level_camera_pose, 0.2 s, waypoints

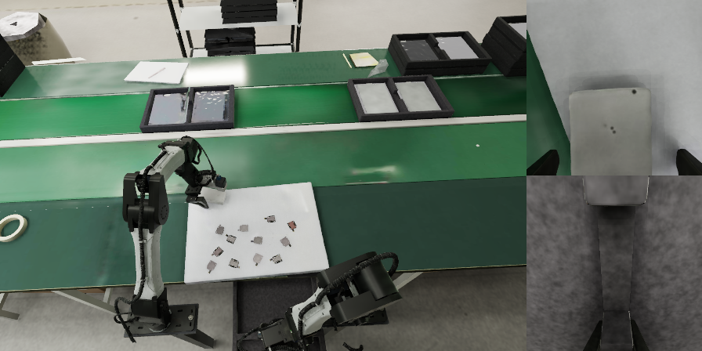R 72 1027 105, 2 100 1, -4 -1 100, 18. L -223 926 549, 39 91 -15, -25 -5 -97, 90. Camera 958, -2 82 57, 100 3 0
R518757276502600501496499600018 L444732387539591485475495403090

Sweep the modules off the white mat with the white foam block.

R518757276502600501496499600000 L445729388541590488475498403089
